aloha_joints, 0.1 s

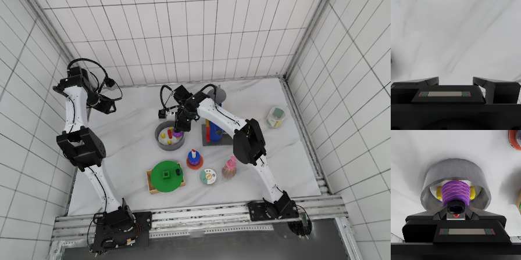R joints 40 135 125 -60 -19 -41, 379 80 103, 4 46 -89, -99 10 1, 29. L joints 15 127 129 -77 14 43, 479 385 166, 30 -17 -94, 51 86 0, 56. Camera -121 13 933, 50 -2 -86, -7 -100 -2
[0.253, 2.223, 2.251, -1.344, 0.241, 0.751, 0.59, 0.691, 2.351, 2.179, -1.052, -0.332, -0.717, 0.30]

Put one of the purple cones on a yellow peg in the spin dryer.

[0.253, 2.223, 2.251, -1.344, 0.241, 0.751, 0.59, 0.691, 2.343, 2.146, -1.012, -0.331, -0.717, 0.23]
